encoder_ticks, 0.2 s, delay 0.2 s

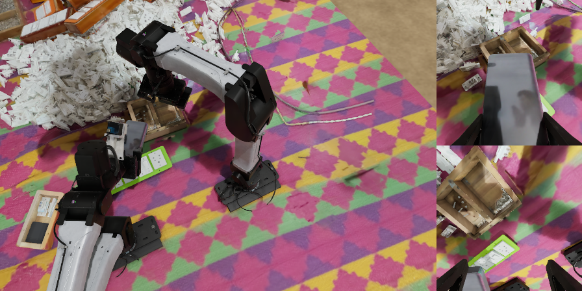R joints 28 93 90 -84 2 71, 264 -69 192, 7 -1 -100, -69 -72 -4, 87. L joints -27 29 27 -36 4 6, 196 83 154, 66 -43 -62, -57 -82 -4, 63. Camera -197 4 864, 38 -19 -91, -45 -90 1
2366,3107,3067,1097,2076,2858,87,1735,2381,2354,1640,2098,2119,63

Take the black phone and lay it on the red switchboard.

2352,3078,3040,1106,2106,2808,88,1967,2445,2394,1577,2204,2279,50
